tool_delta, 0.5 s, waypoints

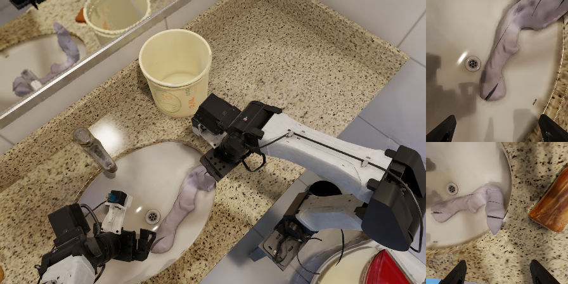R 20 687 269, -21 98 8, 72 10 68, 71. L -192 758 108, 34 87 37, 94 -29 -18, 94. Camera 796, 0 90 43, 100 0 0

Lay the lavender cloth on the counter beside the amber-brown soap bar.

R498487548481504534495 L503478610469499532501
